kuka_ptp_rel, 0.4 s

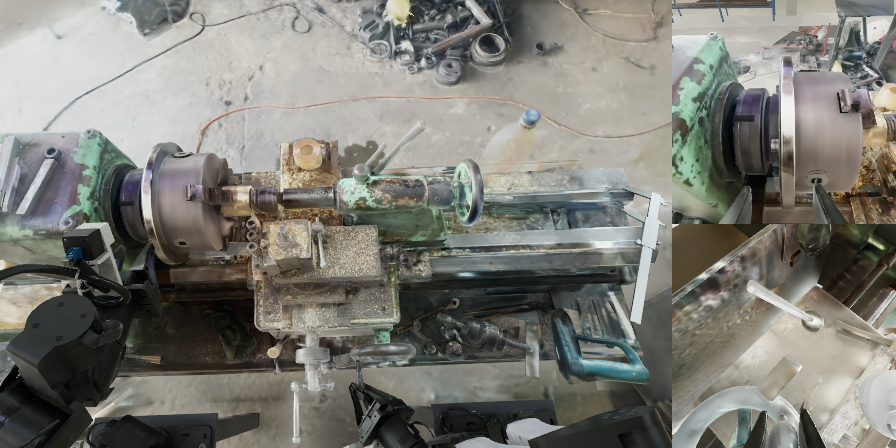R joints 102 86 10 25 53 -79, 84 -59 955, 70 54 -47, -3 67 74, 17. L joints -27 42 50 -33 -25 -10, 268 256 1227, 93 1 -38, 0 -100 -1, 35. Camera 70 -24 1766, 39 -1 -92, -4 -100 -1

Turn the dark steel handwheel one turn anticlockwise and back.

R: PTP_REL {A1 0.15, A2 3.70, A3 -3.08, A4 12.63, A5 0.60, A6 -1.49}
R: GRIP(59.4)
L: GRIP(35.5)
